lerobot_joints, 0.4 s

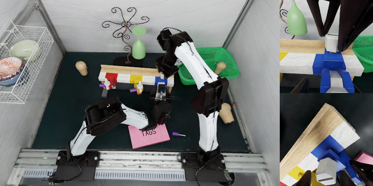R joints 26 121 128 -87 -3 78, 386 -110 213, 13 12 -98, -78 -60 -17, 47. L joints -68 125 68 49 -64 -9, 331 -98 157, 100 -5 -6, -5 -100 4, 55. Camera -153 -1 861, 54 1 -84, 2 -100 0
{"right_j1.pos": 25.5, "right_j2.pos": 121.0, "right_j3.pos": 128.4, "right_j4.pos": -87.5, "right_j5.pos": -3.3, "right_j6.pos": 78.2, "right_grip.pos": 50, "left_j1.pos": -68.1, "left_j2.pos": 124.7, "left_j3.pos": 67.8, "left_j4.pos": 49.3, "left_j5.pos": -64.5, "left_j6.pos": -9.0, "left_grip.pos": 59}

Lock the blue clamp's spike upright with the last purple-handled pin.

{"right_j1.pos": 26.5, "right_j2.pos": 112.2, "right_j3.pos": 121.4, "right_j4.pos": -82.2, "right_j5.pos": -0.9, "right_j6.pos": 75.3, "right_grip.pos": 51, "left_j1.pos": -72.4, "left_j2.pos": 122.1, "left_j3.pos": 64.9, "left_j4.pos": 44.7, "left_j5.pos": -67.0, "left_j6.pos": -10.7, "left_grip.pos": 61}
